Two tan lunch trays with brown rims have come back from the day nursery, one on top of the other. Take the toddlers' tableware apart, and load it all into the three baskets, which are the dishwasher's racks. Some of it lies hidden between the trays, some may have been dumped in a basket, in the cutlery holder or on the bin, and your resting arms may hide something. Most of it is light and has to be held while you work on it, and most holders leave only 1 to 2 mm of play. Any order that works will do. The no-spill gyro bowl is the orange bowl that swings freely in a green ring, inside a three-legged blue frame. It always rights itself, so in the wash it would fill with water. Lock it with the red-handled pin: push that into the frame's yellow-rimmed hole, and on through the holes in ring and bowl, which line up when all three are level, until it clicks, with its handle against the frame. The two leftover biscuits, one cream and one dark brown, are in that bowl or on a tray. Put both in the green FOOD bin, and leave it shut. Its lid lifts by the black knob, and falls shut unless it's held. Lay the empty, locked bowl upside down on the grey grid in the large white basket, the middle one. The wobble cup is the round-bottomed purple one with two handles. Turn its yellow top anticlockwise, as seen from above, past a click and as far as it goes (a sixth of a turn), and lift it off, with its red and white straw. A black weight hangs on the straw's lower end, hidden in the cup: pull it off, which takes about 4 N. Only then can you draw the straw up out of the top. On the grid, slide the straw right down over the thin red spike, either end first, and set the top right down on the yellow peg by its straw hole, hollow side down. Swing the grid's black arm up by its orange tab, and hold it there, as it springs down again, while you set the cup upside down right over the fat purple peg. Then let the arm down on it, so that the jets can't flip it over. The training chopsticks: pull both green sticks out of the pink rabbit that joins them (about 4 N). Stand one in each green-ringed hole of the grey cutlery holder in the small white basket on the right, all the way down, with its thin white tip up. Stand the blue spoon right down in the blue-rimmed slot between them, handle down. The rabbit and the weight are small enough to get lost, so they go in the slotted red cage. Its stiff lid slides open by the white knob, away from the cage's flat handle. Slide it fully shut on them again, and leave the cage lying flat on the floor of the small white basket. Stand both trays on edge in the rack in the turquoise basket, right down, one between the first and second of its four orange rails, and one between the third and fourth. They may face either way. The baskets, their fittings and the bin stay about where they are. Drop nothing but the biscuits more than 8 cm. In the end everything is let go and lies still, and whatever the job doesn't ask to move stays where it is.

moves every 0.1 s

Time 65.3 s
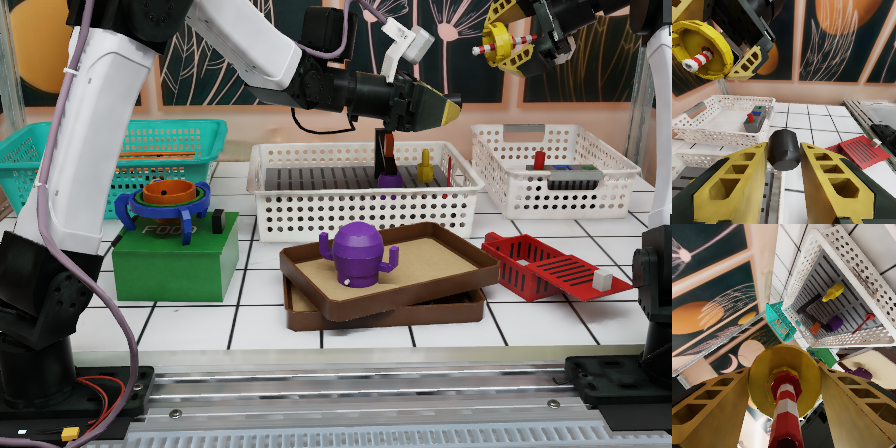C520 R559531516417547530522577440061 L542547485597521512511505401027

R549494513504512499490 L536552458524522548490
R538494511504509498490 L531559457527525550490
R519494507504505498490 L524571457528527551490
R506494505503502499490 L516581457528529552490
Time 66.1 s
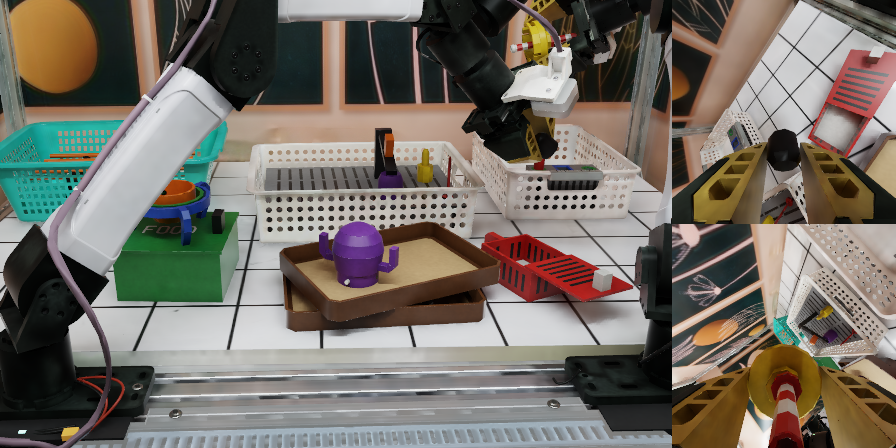C520 R571531518421547539516578439061 L565555464567574507447554434027

R500495503 L502556464532535537490
R500497502 L500560466529533534490
L493564477518523528490
R499502501 L490564489510514522490
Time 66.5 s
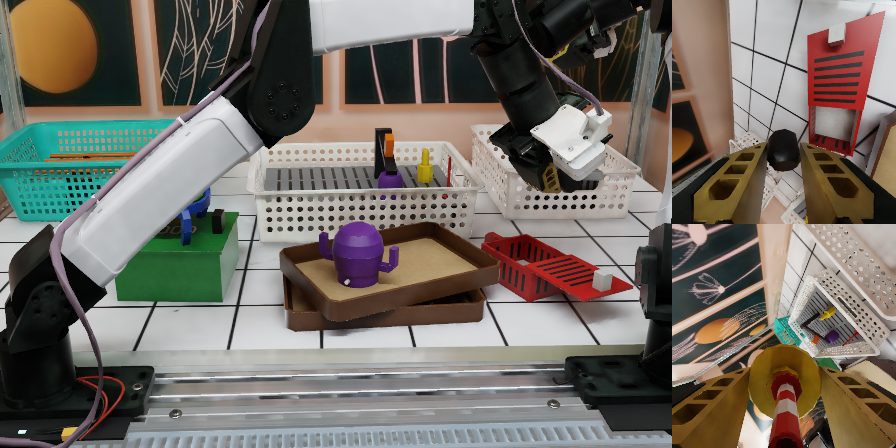C520 R572529519421546540516579441061 L570563452550585515419552475027

R499502501 L489553496504507516490
R499502501 L491543500502504512490
R500502501 L497530500501503507490
R500502501 L499525499500502505490
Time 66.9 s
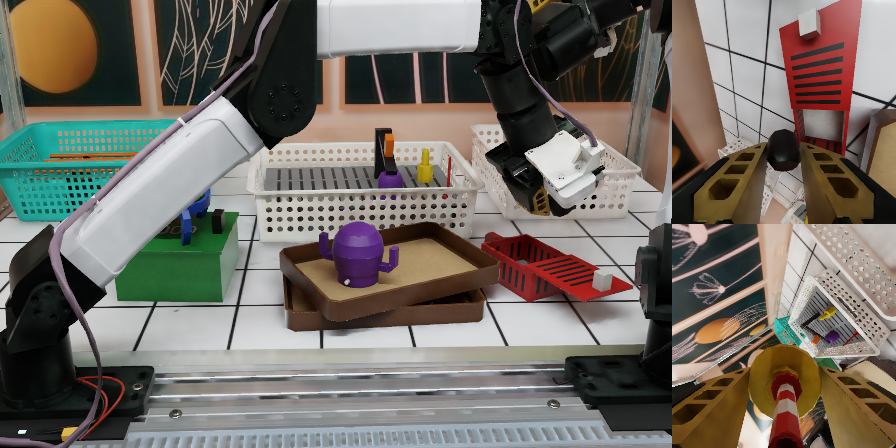C520 R572528519421546540516579441061 L568569452544588516414547479027

R500502501 L498525498499502505490
R500503500 L498524498499502505490
R500503500 L499520498499502505490
R500503500 L499517499499501504490
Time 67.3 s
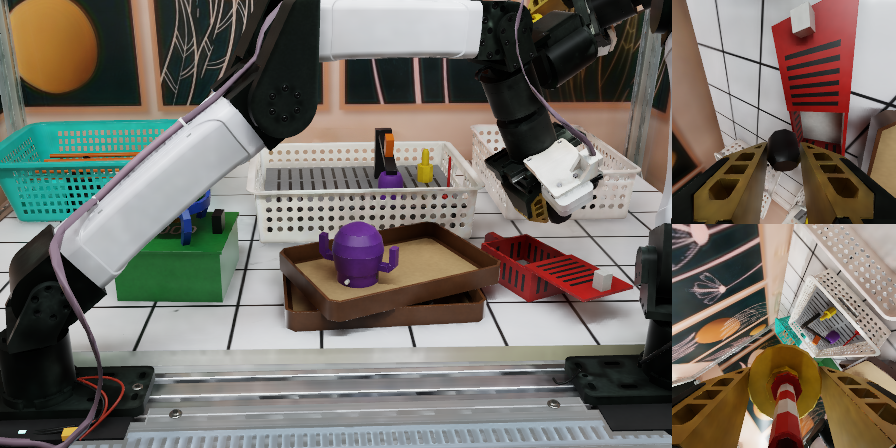C520 R572528519421546540516579441061 L568573452543589515413545480027

R500503500 L499515499499501503490
R500503500 L499506498
R500503500 L499499498
R500503500 L499499499
R501503500
R501503500
R500503500
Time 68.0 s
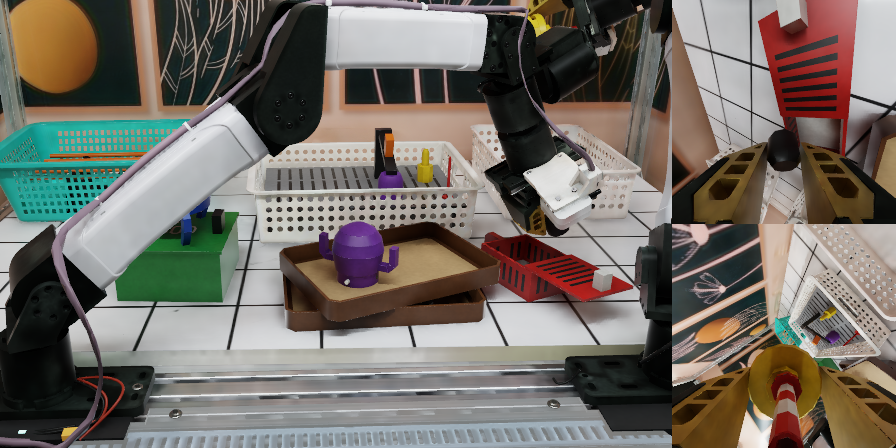C520 R572528519421546540516579441061 L567576452541590514412543480027

R500503500 L500498499
R500503500 L500497500
R500503500 L500497500
R500503500 L500497500
R500503500 L500497500
R500503500 L500497500
R500502500 L500497500
R500502500 L500497500
L500497500
L500497500
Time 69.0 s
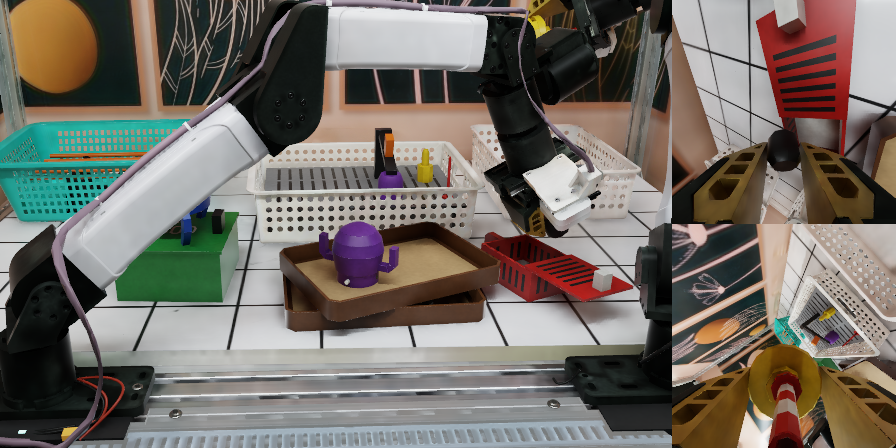C520 R572529519421546540516579441061 L567576452540590514412543480027

L500497500
L500497500
L500497500
L500502501
L501507502501499500490
L500510504
L502509505
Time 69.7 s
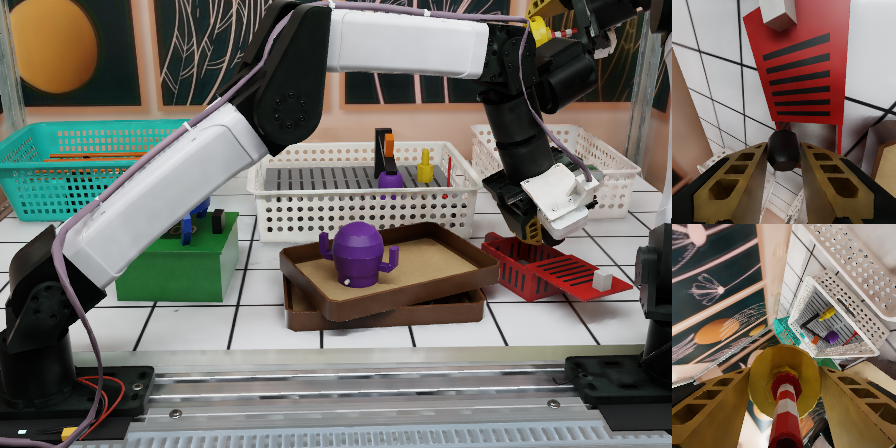C520 R572529519421547540516579441061 L566579452539591514411541480027

L503505506502499497490
L504501505502499497490
L504499505502499496490
L504495505502499496490
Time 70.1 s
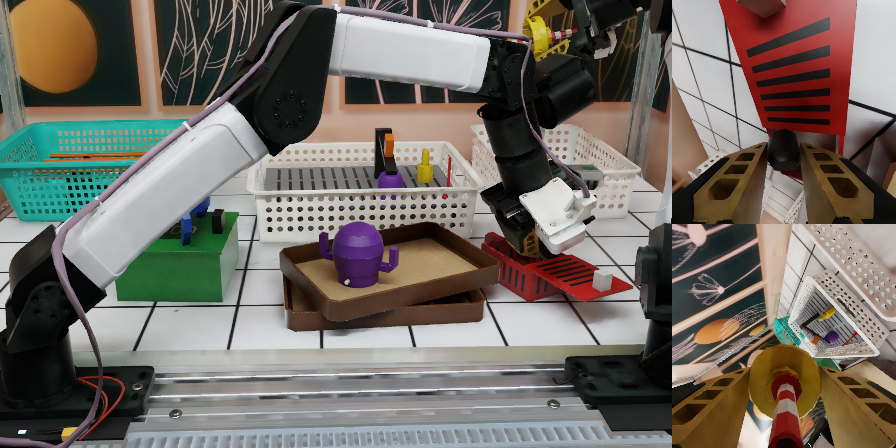C520 R572529519421547540516579441061 L566583452538591515411540480027

L503497504501500497490
L503500503
L502501503
L502501503
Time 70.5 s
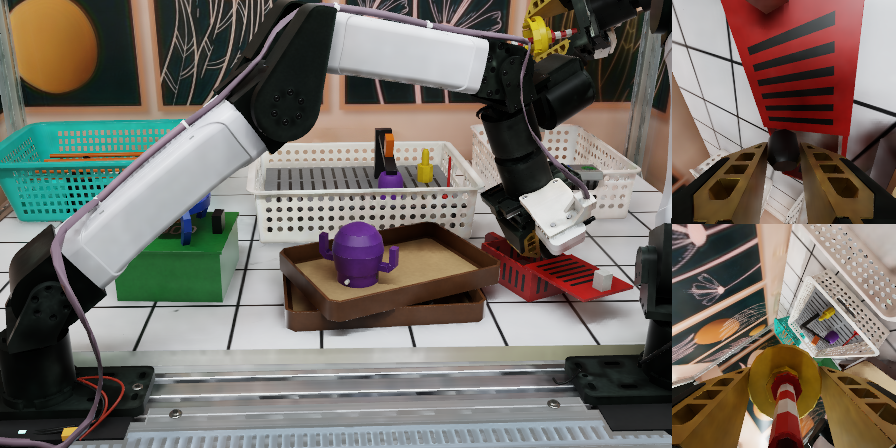C520 R572529519421547540516579441061 L566583453539591516411541480027

L501501502
L501501502
hold
hold
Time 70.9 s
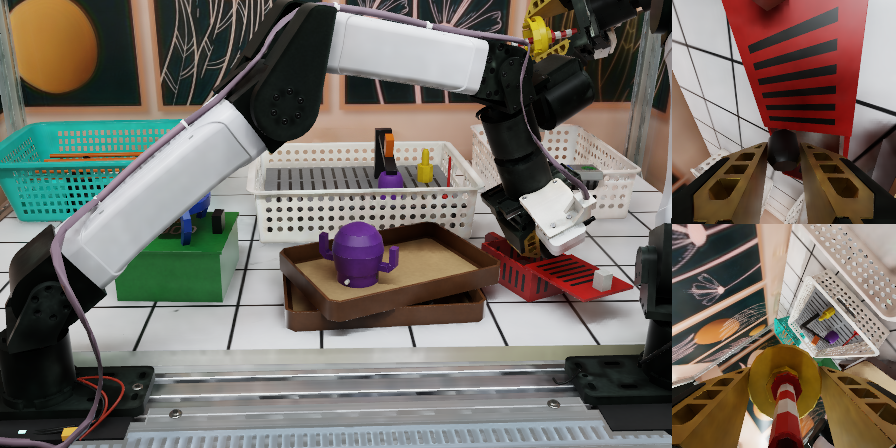C520 R572529519421547540516579441061 L567584453539591516411542480027

hold
hold
hold
hold
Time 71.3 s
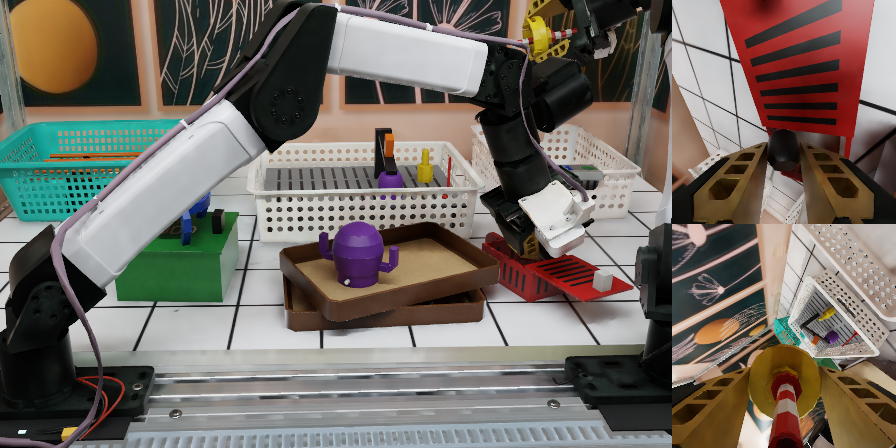C520 R572529519421547540516579441061 L567584453539591516412542480027

L501497499
L501497499
L501497499
R479502493504496494490 L501497499500500499514
R458504487508491488490 L501497499500500499510
